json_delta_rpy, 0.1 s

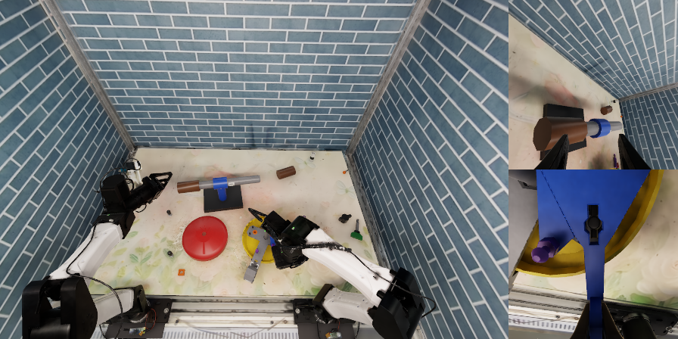R 131 -181 109, 2 -2 -100, 24 -97 2, 9. L 381 246 231, 83 -48 -27, -5 -54 84, 45. Camera -108 -59 899, 63 -1 -78, 0 -100 2

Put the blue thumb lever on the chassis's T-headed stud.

{"right": {"position": {"x": -0.2, "y": 0.2, "z": -2.1}, "grip": 0.00}, "left": {"grip": 0.50}}
